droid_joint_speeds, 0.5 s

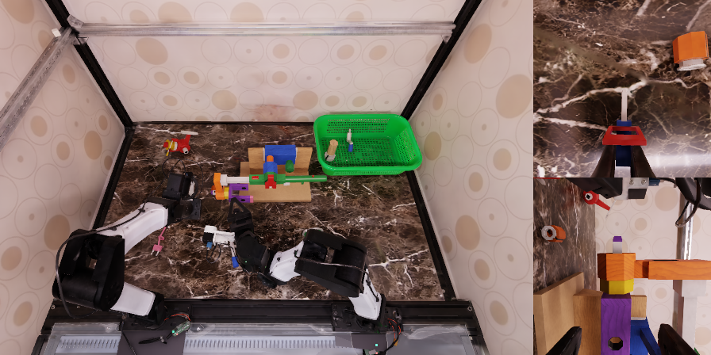R joints 75 117 48 68 51 -88, 290 80 132, 95 31 -3, 4 -1 100, 61. L joints -13 88 44 -20 -4 -8, 334 241 39, 45 -3 -89, -6 -100 1, 11. Camera -89 -15 912, 53 0 -85, 0 -100 0

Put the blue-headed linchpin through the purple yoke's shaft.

[0.00, 0.00, 0.00, 0.00, 0.00, 0.00, 0.31, 0.04, 0.06, 0.35, -0.50, 0.17, -0.31, 1.00]
